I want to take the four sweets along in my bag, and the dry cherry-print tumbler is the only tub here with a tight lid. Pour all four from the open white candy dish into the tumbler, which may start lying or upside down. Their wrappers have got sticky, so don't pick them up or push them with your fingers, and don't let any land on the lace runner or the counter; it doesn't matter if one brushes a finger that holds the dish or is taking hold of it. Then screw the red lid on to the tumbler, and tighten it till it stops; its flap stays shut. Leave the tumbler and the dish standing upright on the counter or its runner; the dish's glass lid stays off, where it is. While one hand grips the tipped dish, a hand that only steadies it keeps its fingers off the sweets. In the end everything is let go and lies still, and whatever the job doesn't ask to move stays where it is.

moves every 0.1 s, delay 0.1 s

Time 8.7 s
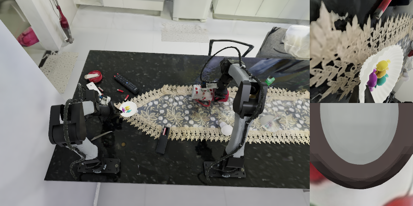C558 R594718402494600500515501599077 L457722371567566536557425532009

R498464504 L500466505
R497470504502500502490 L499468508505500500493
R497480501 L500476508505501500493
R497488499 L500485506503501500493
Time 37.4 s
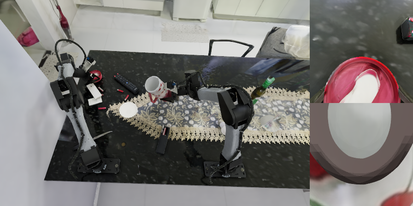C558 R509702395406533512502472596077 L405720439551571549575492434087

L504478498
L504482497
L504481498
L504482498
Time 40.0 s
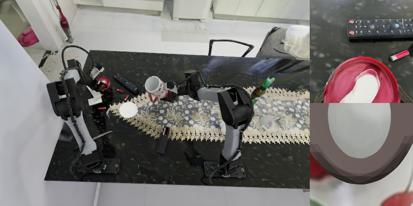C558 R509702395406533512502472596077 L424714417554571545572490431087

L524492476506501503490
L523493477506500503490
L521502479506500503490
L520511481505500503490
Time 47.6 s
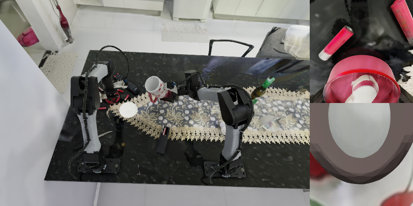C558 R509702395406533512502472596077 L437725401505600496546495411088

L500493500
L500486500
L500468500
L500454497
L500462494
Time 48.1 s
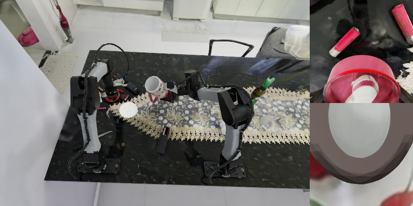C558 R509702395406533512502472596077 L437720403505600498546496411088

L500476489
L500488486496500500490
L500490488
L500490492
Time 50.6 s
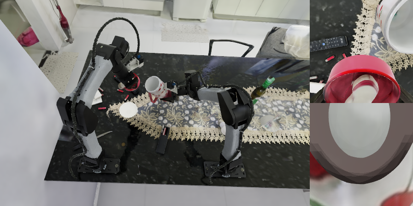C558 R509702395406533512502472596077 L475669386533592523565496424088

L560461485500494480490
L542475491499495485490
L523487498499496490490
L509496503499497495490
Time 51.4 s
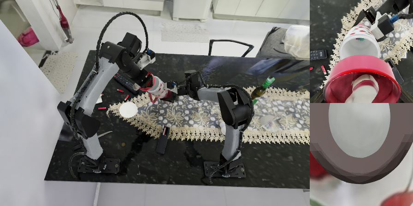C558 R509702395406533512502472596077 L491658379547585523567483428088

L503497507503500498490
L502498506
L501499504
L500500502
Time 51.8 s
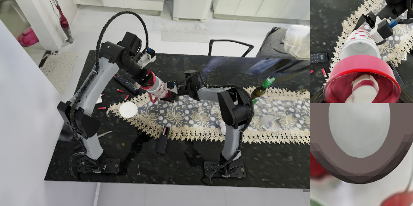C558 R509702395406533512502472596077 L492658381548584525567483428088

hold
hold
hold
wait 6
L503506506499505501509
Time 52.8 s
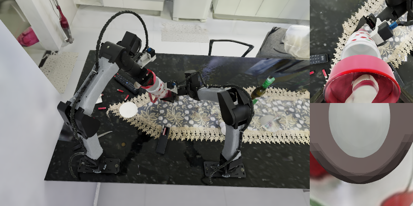C558 R509702395406533512502472596077 L493657381549583526567483428088

L506511512499509501500
L510518514499509501500
L513525511498506501500
L511520506499504501500
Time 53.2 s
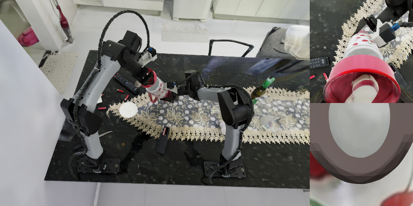C558 R509702395406533512502472596077 L494660384550584523564483425088

L511518505500503500500
L511517506
L511515505
L511512504
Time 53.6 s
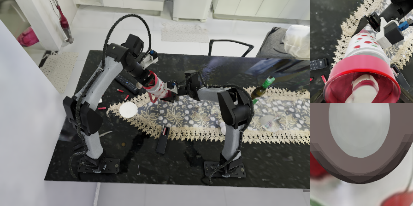C558 R509702395406533512502472596077 L495665385549584522564482425088

L511509503
L511512503
L510513502
L510513502
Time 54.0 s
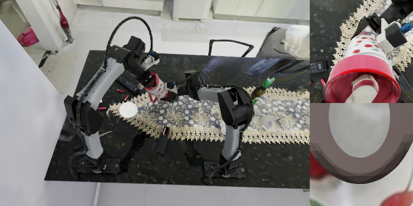C558 R509702395406533512502472596077 L496667386550584522563483424088

L510513502
L509512502
L508509502
L507508502
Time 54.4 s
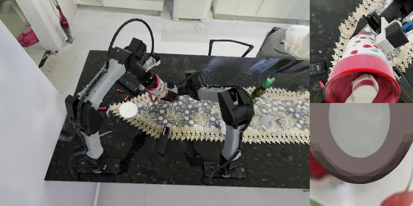C558 R510702396407534513503472596077 L497669386550584522562483424088

R499499498 L507507502
R499499498 L506507502
R499499498 L506507502
R499499498 L505506503
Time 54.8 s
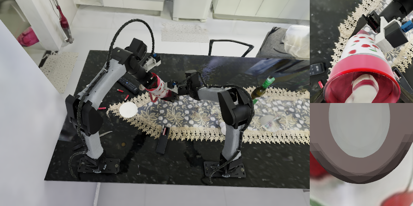C558 R510702396407534513504472596077 L498670386550584521562482423088

R498498498 L503505504
R499499498 L502502503
R499499498 L501501503
R499499499 L501501502
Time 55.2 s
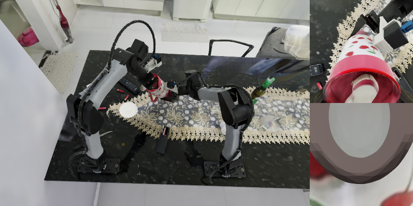C558 R510702396407534513504473596077 L499671386550584521562482423088

R499498499 L501501502
R499499499 L501501502
R499498499 L501501502
R498498499 L501500502
R498498499
R498498499
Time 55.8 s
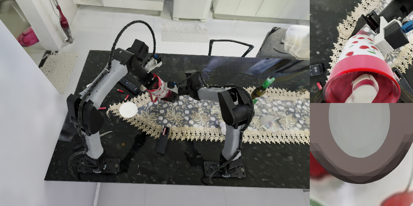C558 R510702396407534513504474596077 L499671386550584521562482423088

R498498499
R498498499
R498498499
R498497499
R498498499
R498498499
R498498499 L500500501502504501500
R498498499 L500500501504508502500
R498498499 L500500500510518505500
R498498499 L500500500515527508500
R498498499 L500500500520538511500
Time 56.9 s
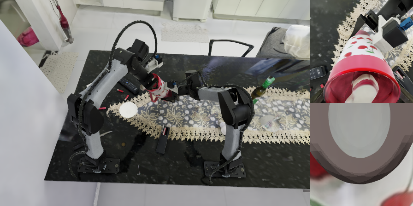C558 R510702396407534514504474596077 L499671387550584521555487418088

R498498499 L500500500524545513500
R499498498 L500500500519536510500
R499499498 L500500500512523507500
R499499498 L500500500506513504500
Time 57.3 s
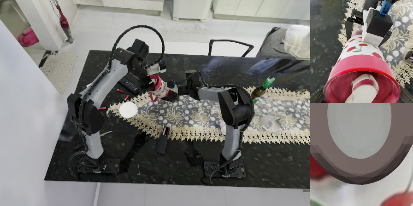C558 R510702396407534514505473596077 L499671387549585519524508403088

R499499498 L500500500503507502500
R499499498 L500501500502504501500
R499499498 L500501500501503500500
R499499498
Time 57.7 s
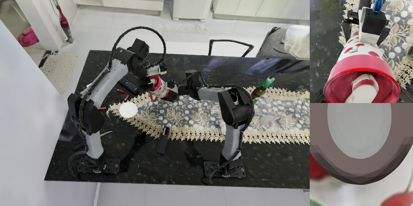C558 R510702396407534514505473596077 L499671387549585518517512402088

R499499498
R499499498
hold
hold
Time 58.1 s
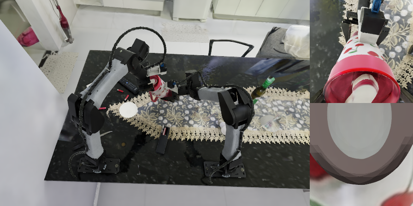C558 R510702396407534514505473596077 L499671387549585518515512402088

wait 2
L500501500508515504490
L500501499516530508490
L500501500523542512490
L500500500526548514490
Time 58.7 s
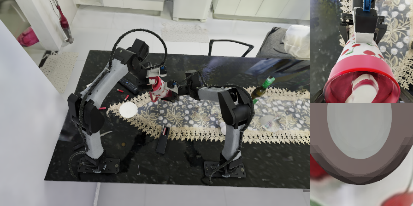C558 R510702396407534513504474596077 L499671387548586517499520402088

L500500500528552515490
R499498500 L499500501529553515490
R499498501 L499499501524543512490
R499498500 L499500501519534510490
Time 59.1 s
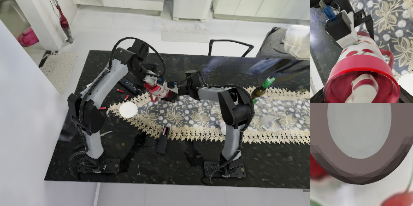C558 R510702396407534513504473596077 L499671387546587515454539420088

L500499501513523507490
R499500497 L500500500511519506490
R499501494497497501490 L500501498510518506490
R500501494497497501490 L500501498509518506490
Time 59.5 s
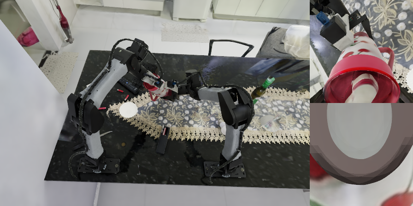C558 R510702397407534516506470595077 L499671388547587516447542427088

R500501494497497501490 L500501498509518506490
R499501494497497501490 L500501498509517507490
R499501494497497501490 L500501498509517507490
R499501494497497501490 L500501498509517506490
R499501494497497501490 L500501498509517506490
R499501494497497501490 L500501498509517506490
R499501494497497501490 L500501498509517506490
R499501493497497501490 L500501498509516506490
R499501492496497501490 L500501497508516506490
R499501492496496501490 L500501497508516506490
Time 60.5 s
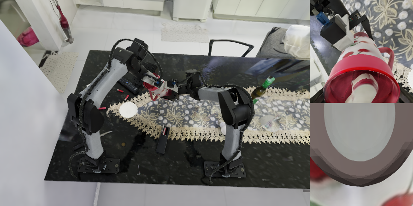C558 R511701398408534517507469595077 L499670388547587517446543428088

R499501491496496501490 L500501496507515505490
R499501491496496501490 L500501496507515505490
R499501491496496501490 L501501496507515505490
R499501491496496501490 L501501496507515505490
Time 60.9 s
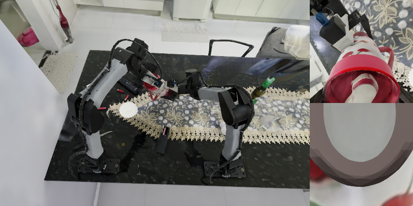C558 R511701398408534518507469595077 L499670389546587517445543429088

R499501491496496502490 L501501496506515505514
R499501491496496502490 L501501496506515504507
R499499494498498502490 L500499499503507501505
R502498508502503501490 L495496510499492496500
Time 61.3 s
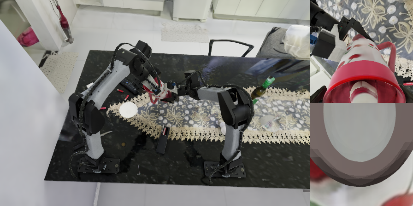C558 R509702393406534508499476597077 L500672384542590513426542448093

R505499516504507500490 L495493513497486493500
R505499517505507499490 L495493513496483493500
R505500516504507499490 L492485508495483493500
R505502514503506499490 L490478501494485493500
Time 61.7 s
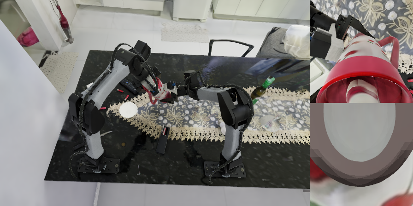C558 R508701392405532506498475597077 L499672386542589515424544452094

R506503513502506498490 L485467493494485494500
R506505511501506497490 L481459486493484494500
R506508508500505497490 L483463483492484495500
R495509507497506501490 L488475480490486495500
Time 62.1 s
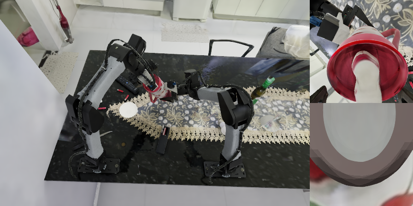C558 R508700394405531509500472596077 L496664389543588521427548451094

R483508506494507506490 L493489478488488496500
R472504507491506512490 L493498478486488497500
R465503506490505515490 L493498479487488497500
R465502506489504517490 L494497480487488497500
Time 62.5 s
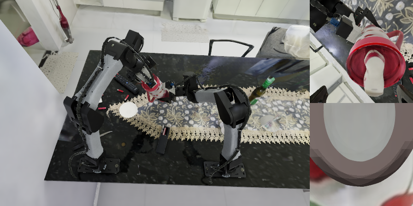C558 R504703395405527513506476597077 L495660389544587523428549451094

R468498507489504518490 L494497481487488496500
R470494509490504519490 L495496483489489496500
R470490510491503520490 L496496486491490497500
R470485512492502520490 L497496490493491497500
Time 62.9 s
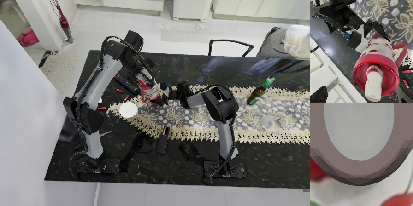C558 R495708395402516512510491599077 L494660386544588519430547446094

R472481512494501519490 L498498495495493498500
R478481511495502516490 L499500498497494498500
R487486509498502512490 L500501501498496499500
R493491509500503509490
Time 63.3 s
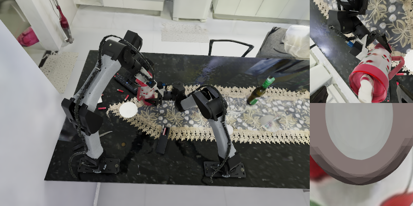C558 R488708396401503510510501600077 L493659384544588518434545439094

R496493509502503507490 L500502502
R496496509503504505490 L500501502
R497498509503504505490 L500502502
R496499509503503504490 L500501501
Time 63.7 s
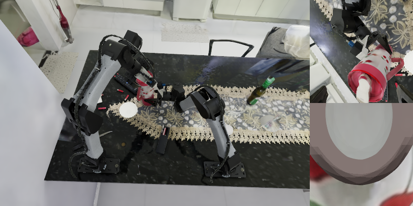C558 R487708396400500509509503599077 L493659384544588518436545438094

R496501509503503504490 L500501501
R496502509503503504490 L500502501
R497501508502503504490 L500501501
R497501508501504503490 L500501501
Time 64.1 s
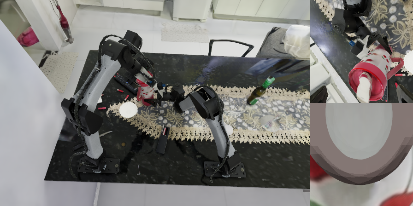C558 R487709396400499509509501600077 L493659384544588518436545438094

R498501508500504502490
R497501507500503502490
R497501507500503502490
R497501507500503502490
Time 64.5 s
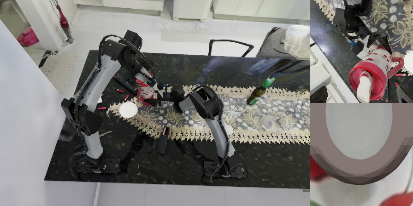C558 R487709396400498509509501600077 L493659384544588518436545438094

R498501507500503502490
R499501505500503501490
R499501504
R499501502
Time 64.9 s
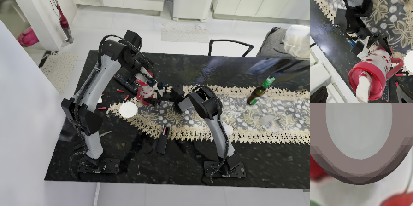C558 R487709397401496511511501599077 L493659384544588518436545438094

hold
hold
hold
hold
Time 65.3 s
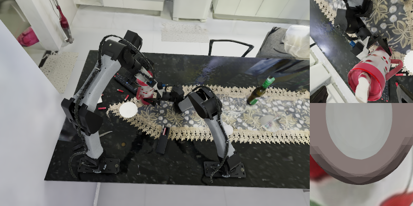C558 R487709398401496512512501599077 L493659384544588518435545438094

R500500500500500500517
R500501500500500500517
R500501500500500500515
R501508498497499498500
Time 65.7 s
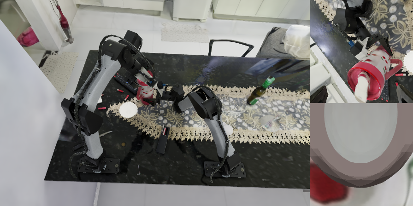C558 R486706398401493512513497599092 L493659384544588518435545438094

R501512498495499496500
R501513498495499496500
R515511497495499496500
R529508496496499497500
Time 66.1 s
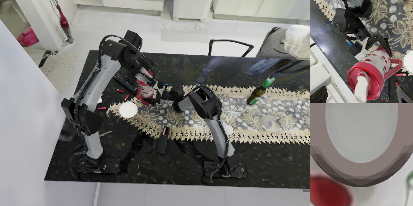C558 R486706398401494513513497599092 L493659384544588518435545438094

R540500495497499498500
R543485498
R537470500504499503500
R523469498506498504500
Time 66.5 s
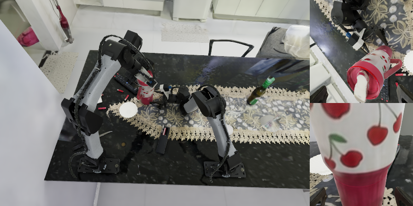C558 R497712397401499514514505599092 L493659384544588518435545438094

R517473495505497503500
R516479494504498502500
R516480494503498501500
R516479498503499502500
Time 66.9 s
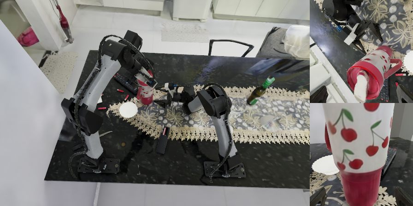C558 R502708396401498513513503599092 L493659384544588518435545438094

R515480500503499502500
R513482499503499502500
R512484497502499501500
R512483497503499501500
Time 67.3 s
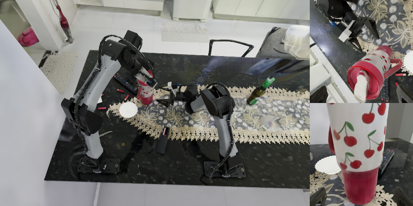C558 R506705396401497513513503599092 L493659384544588518435545438094

R511483497503499501500
R509485499503499501500
R507488498
R505489498
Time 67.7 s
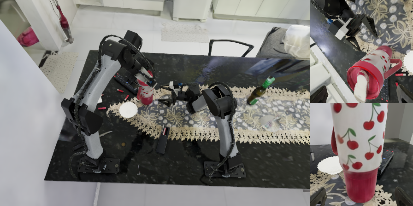C558 R508704396401497513513502599092 L493659384544588518435545438094

R505490498
R505489499
R505489499
R504490500
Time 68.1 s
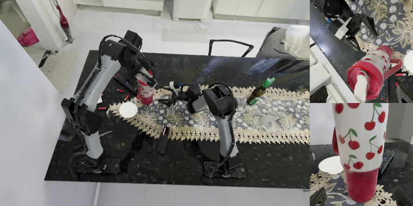C558 R508703396401497512512502599092 L493659384544588518435545438094

R502494500
hold
hold
hold
